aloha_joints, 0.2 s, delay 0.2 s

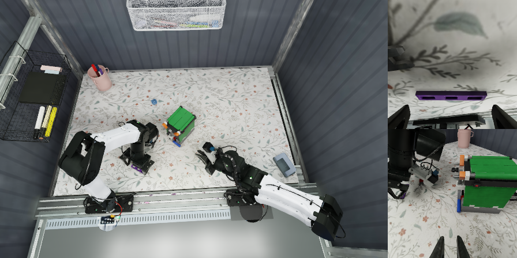R joints 53 31 10 0 0 0, 164 -91 133, 57 74 -35, 79 -61 0, 15. L joints -35 100 56 -69 1 -4, 150 193 26, -33 21 -92, -52 -85 -1, 92. Camera -146 -48 965, 46 -3 -89, -5 -100 0
[-0.605, 1.741, 0.973, -1.211, 0.020, -0.070, 0.98, 0.929, 0.536, 0.175, -0.001, 0.003, -0.004, 0.16]

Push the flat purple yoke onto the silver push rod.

[-0.609, 1.765, 0.957, -1.164, 0.016, -0.066, 1.00, 0.928, 0.537, 0.175, -0.002, 0.003, -0.004, 0.17]
